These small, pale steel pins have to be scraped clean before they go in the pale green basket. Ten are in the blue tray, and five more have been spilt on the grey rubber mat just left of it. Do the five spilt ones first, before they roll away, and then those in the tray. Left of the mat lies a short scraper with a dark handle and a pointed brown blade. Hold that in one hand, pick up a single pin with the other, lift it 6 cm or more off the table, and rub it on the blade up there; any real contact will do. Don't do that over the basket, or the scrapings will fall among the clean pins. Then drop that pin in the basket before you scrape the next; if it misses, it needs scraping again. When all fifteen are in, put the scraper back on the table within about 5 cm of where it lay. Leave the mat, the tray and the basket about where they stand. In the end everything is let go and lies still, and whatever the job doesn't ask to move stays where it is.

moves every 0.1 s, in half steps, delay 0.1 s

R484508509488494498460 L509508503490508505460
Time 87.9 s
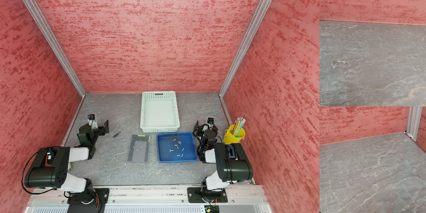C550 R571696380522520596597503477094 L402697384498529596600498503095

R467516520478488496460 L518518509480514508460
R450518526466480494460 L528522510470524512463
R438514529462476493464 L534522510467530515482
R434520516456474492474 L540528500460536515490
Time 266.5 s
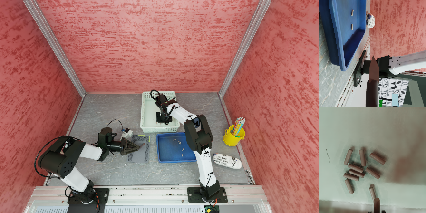C550 R503714393486596524599514504016 L469700338599513495513401502009

R503486516506506502500
R503486514506504500500
R503488514506502500500
R509466503
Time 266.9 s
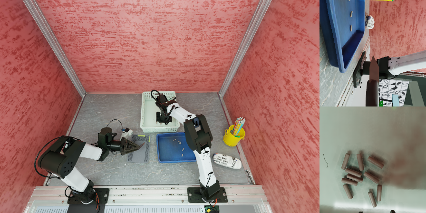C550 R503715394485596524599515501024 L469699338599512495512401501009

R514444492503504499500 L500504500
R522408474499508497500
R530370460496512499500
R540350436496516499500
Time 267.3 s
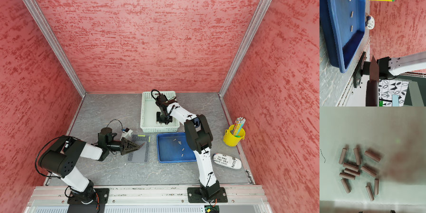C550 R504712392487597522599514499024 L469699338599512495512401501009

R554354411494518498500
R562402395491518497500
R564452389486518493500
R561490390482516491500
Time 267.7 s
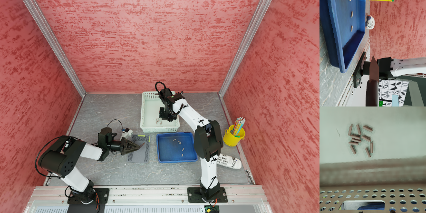C550 R510692382486596523598516492024 L469700338599512495512401501009

R545500423486512493500
R541502430491510495500
R541502430495510496500
R547508417495512496500
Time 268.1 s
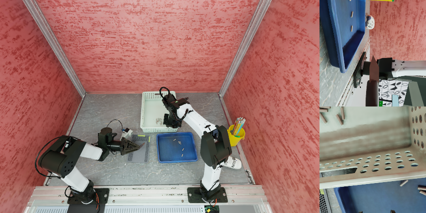C550 R516695369491598515598512485024 L469700338599512495512401501009

R534498442501510498500
R531504450500510500500
R531516450500512500500
R539530433496512499500
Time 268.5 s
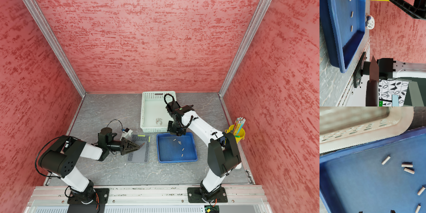C550 R522698358493599512597510480024 L469700338599512495512401501009

R529518449499510497500
R526514452500510500500
R528520453502510501500
R537532435498512499500
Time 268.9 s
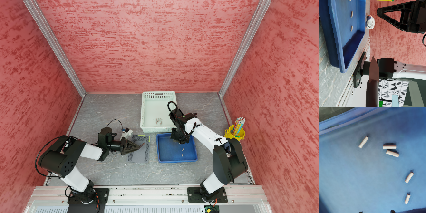C550 R526704349494599508596508475024 L469700338599512495513401501009

R527520450498510499500
R523516460500508500500
R519514464500508500500
R525518456498508499500
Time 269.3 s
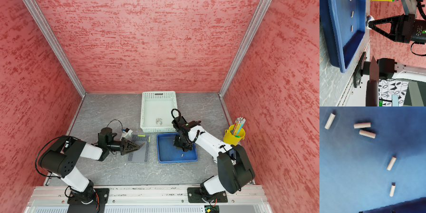C550 R531709341495600506595506470024 L469700338599512495513401502009

R521514461498506499500
R509512480502510501500
R500514494501512503500
R497512501503514503500
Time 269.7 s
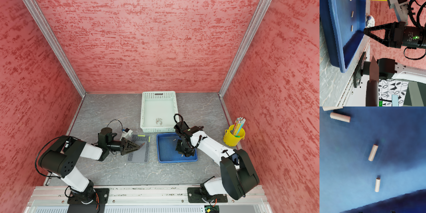C550 R533712336496600505594506466024 L469700338599513495513401502009

R497514501501514503500
R496516499499512502500
R497516497498510499500
R498514495498508499500
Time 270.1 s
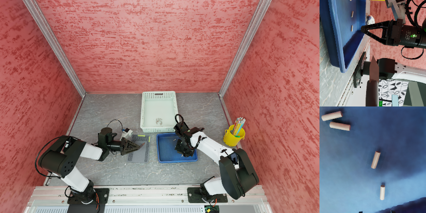C550 R532714337495600507591508460024 L469700338599513495513401502009

R498514493498508499500
R500512494498508499500
R501510492498506499500
R503508492
